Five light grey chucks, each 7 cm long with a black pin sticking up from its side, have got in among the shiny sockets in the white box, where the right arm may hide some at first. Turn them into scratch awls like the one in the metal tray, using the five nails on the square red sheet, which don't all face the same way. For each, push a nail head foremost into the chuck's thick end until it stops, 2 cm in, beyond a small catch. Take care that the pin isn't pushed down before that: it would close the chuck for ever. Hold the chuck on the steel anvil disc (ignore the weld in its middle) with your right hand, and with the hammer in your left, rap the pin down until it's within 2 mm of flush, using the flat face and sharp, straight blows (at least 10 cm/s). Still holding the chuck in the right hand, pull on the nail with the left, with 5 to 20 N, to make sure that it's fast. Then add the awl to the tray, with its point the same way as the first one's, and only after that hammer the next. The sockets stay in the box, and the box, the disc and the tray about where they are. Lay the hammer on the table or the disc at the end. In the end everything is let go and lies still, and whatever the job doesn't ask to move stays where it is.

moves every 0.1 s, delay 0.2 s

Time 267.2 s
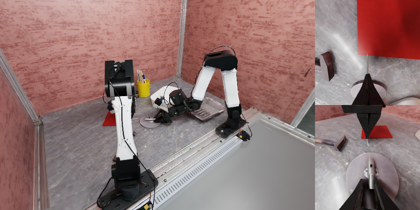C533 R498636418413549500499499600027 L461632413497600504489496599001

R500500504500501502489 L511499506503502500500
R500500504500501502490 L509500505503502500500
R500500504500501500490 L507501503
R500501503500500497490 L506502501
R500501501500500497490 L505499501
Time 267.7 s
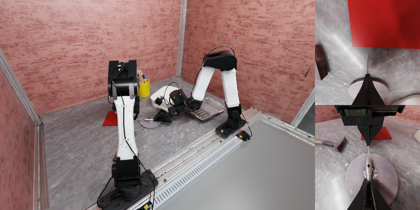C533 R498636418412548500500499600011 L465634415497600505492494600001

L503497502
L502496503
L502495503
L502495502
L502495502
